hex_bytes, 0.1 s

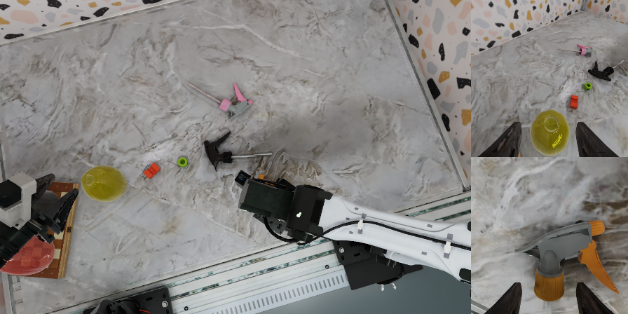R 85 732 19, -12 99 9, 57 0 82, 55. L -337 577 47, 45 44 77, 87 -1 -50, 53. Camera 764, 0 98 18, 100 0 0

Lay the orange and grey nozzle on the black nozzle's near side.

7FE8058118008008006598008008008008008006C6
